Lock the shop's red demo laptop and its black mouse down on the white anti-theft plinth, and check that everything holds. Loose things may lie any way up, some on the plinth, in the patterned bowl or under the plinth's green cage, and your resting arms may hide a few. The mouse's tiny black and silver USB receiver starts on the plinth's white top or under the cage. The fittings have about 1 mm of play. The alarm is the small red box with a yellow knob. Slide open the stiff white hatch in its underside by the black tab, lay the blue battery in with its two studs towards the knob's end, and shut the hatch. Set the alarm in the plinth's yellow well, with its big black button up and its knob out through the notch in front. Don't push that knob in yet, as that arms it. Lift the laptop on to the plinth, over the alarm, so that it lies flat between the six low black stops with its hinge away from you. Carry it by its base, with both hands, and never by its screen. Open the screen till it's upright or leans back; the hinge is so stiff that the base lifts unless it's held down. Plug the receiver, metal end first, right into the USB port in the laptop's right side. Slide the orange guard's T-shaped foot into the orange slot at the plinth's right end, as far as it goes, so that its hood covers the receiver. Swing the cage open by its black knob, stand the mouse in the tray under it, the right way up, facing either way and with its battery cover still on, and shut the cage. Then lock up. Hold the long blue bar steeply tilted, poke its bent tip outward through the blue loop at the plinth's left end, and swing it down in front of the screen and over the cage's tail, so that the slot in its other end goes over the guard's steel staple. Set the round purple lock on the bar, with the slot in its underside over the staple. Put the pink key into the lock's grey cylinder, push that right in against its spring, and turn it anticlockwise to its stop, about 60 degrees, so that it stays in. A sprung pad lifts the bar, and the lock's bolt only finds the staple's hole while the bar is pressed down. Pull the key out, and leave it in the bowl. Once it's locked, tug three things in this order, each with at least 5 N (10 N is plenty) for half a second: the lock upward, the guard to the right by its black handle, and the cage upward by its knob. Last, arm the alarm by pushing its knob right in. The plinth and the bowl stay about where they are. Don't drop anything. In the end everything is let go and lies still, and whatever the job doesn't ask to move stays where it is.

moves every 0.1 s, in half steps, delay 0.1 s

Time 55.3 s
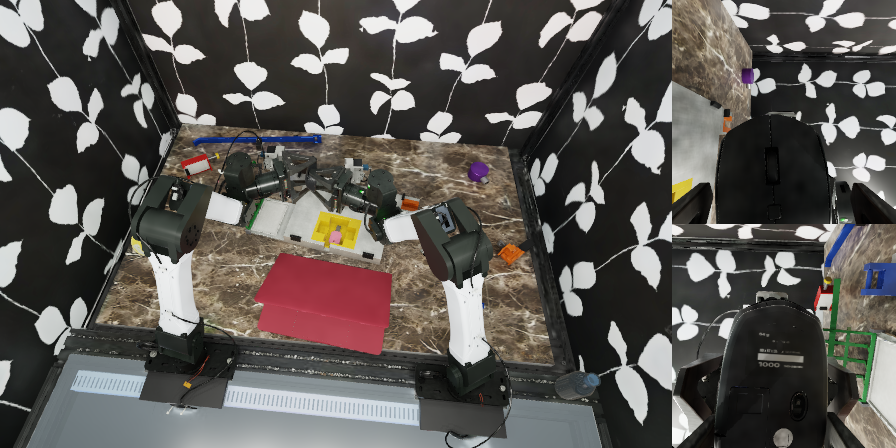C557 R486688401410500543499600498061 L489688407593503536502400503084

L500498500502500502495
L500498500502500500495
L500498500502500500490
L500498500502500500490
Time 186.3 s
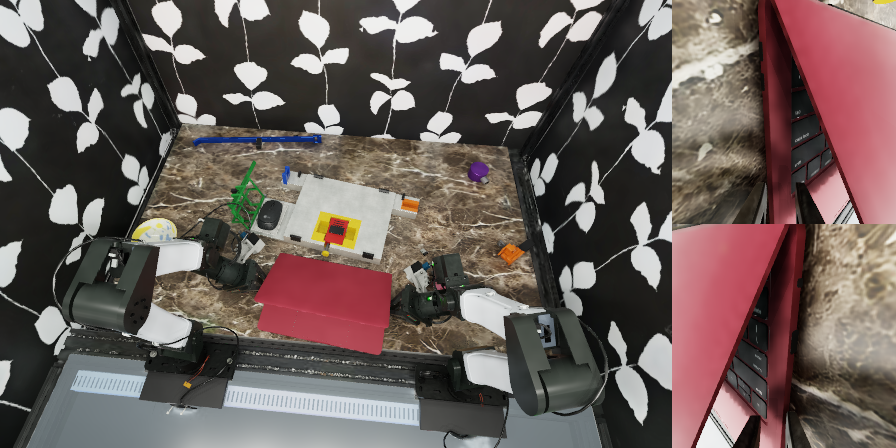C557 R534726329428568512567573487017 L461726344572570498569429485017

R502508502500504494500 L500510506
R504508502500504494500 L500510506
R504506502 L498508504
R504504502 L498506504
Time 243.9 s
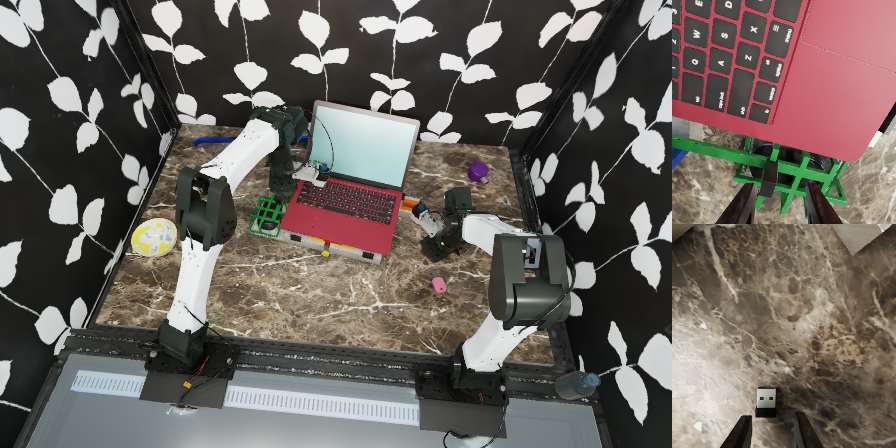C557 R565726371484595527583497556027 L471705400504600500509500400028

R495528486492500501500 L525510488501440508494
R495528484490500501500 L527512490501440508494
R495530482490500501500 L527514490501440508494
R497524484492500501500 L525516492501440508494
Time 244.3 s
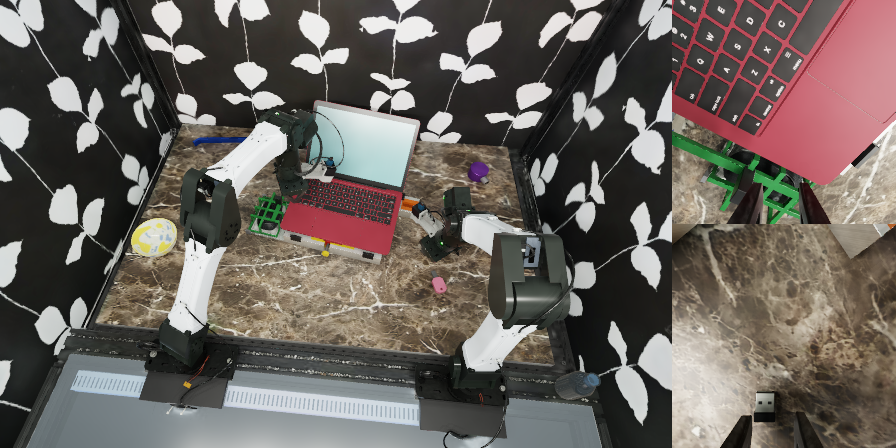C557 R565728371484595526583499556027 L476705398504600500536499407019

R497514490 L525520492501440508494
R498504498 L527520492501440508494
L528522494501440508495
L530522494503440508495
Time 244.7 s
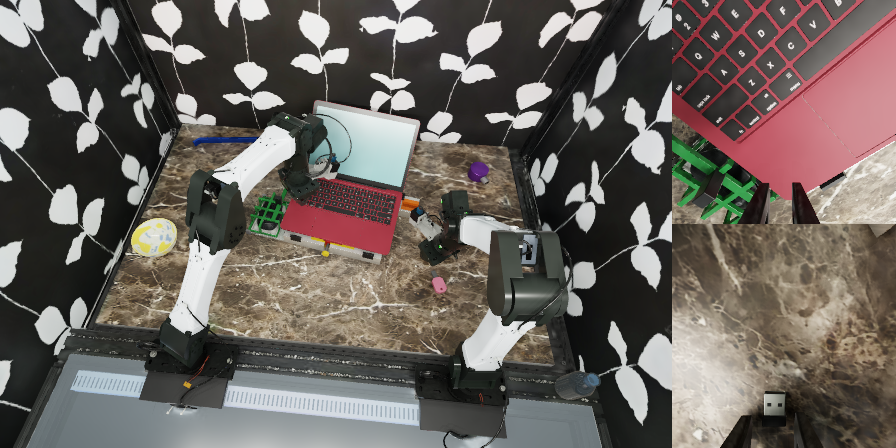C557 R564729370484596524583500556027 L481707395503600499561497421011

L528524494503440508495
L530526494503440508495
L530528496503440508500
L530532496505440508500
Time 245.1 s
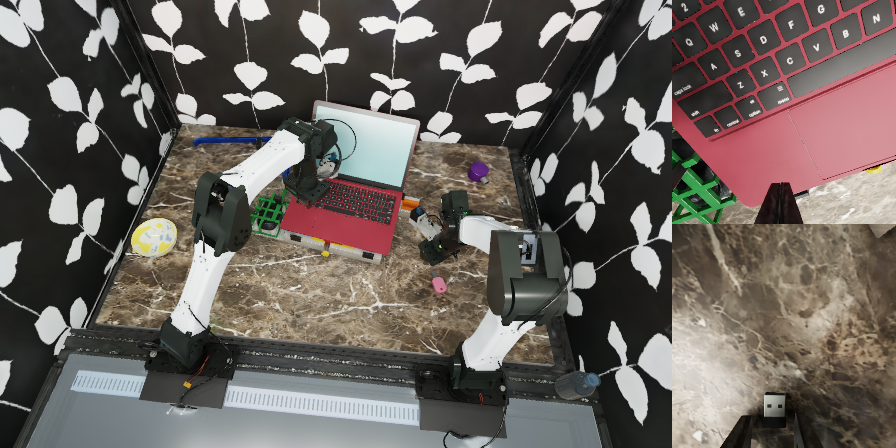C557 R564729370484596524583500556027 L486709392502600498580497441000

L532532497504440506500
L530530500506444505500
L524532500505450508500
L520534500505458508500
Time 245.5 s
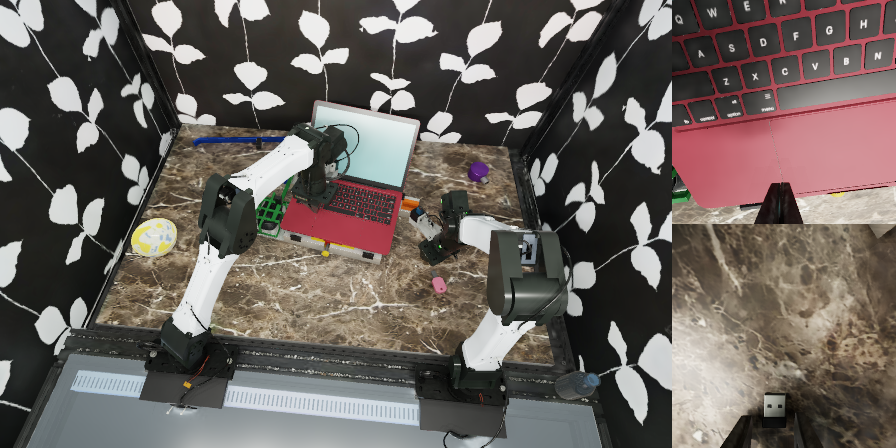C557 R564729370484596524583500556027 L491710391503600498593497464000

L512528503505470508500
L510524503505474508500
L510522503505476508500
L514526503505474508500
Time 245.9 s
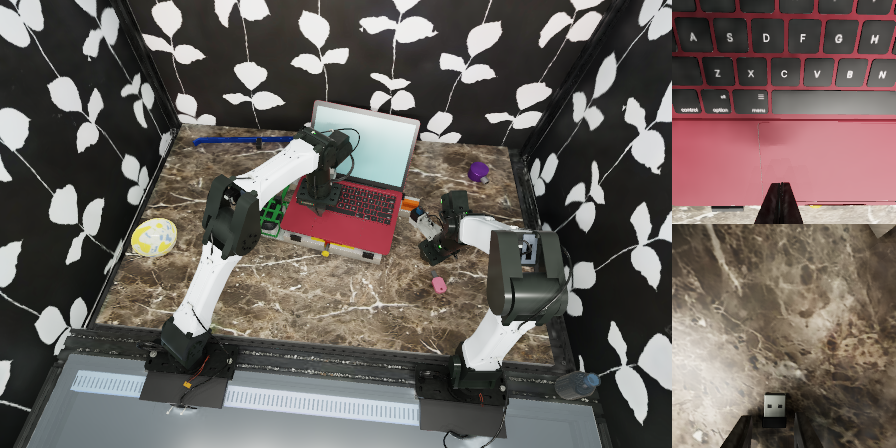C557 R564729370484596524583500556027 L493712390502600498598497478000

L516526501504474506500
L514520505506478505500
L509516507506486505500
L505516508506492505500
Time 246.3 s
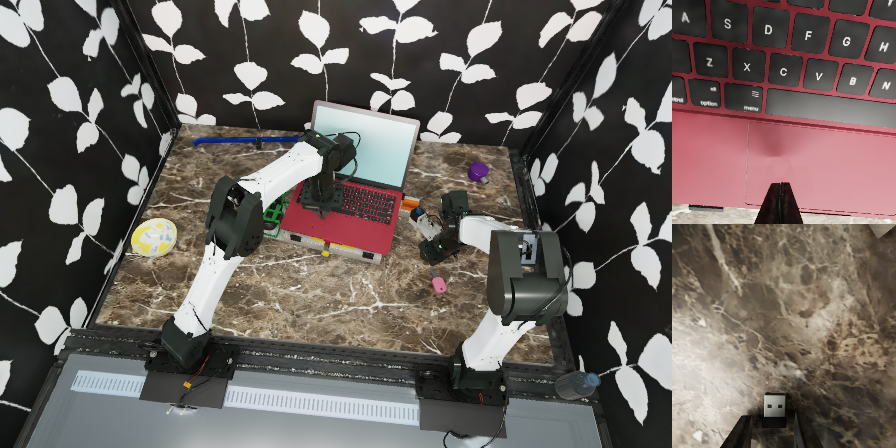C557 R564729370484596524583500556027 L495713389502600498599498489000

L503516508506496505500
L503516508506500505500
L500516506507500507500
L500516504504502506500
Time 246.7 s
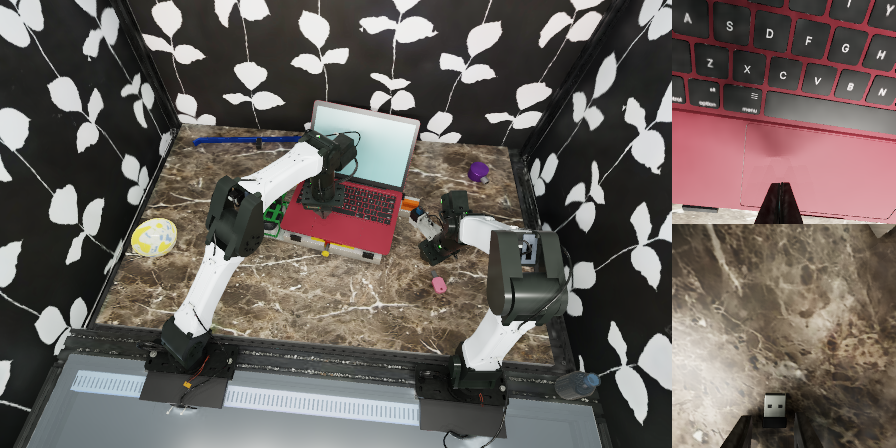C557 R564729370484596524583500556027 L496714389503600499599497490000

L496514502503500508500
L492512503500500506500
L492506503
L494500502
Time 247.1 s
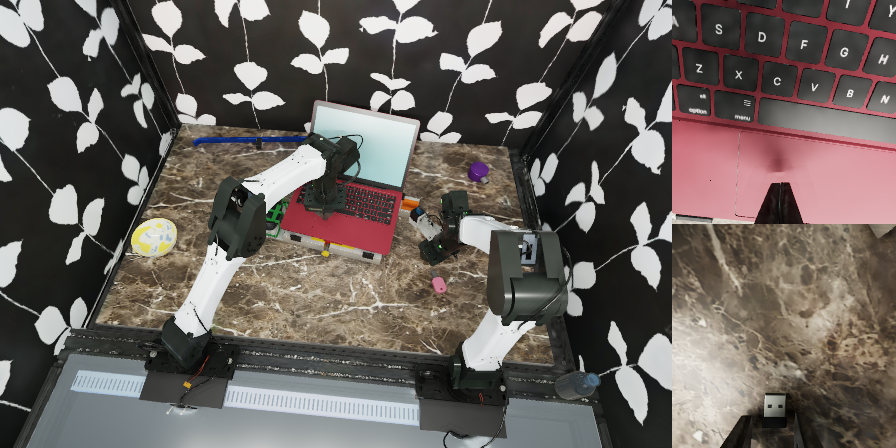C557 R564729370484596524583500556027 L496716389500600500600500490000

L496498500
L496496500
L498496500
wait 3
R500500500500500500473
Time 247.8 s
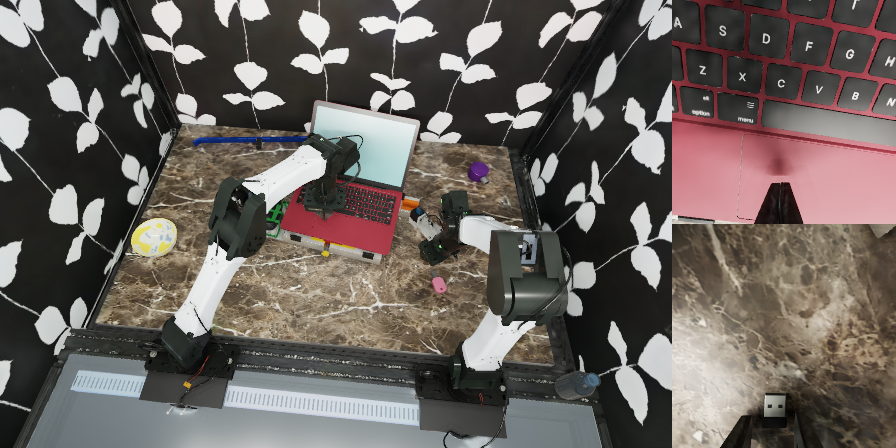C557 R564729370484596524583500556027 L495716389500600500600500490000

R500500500500500500474
R500500500500500500489
R500500500500500500488
R500500500500500500488 L502498502
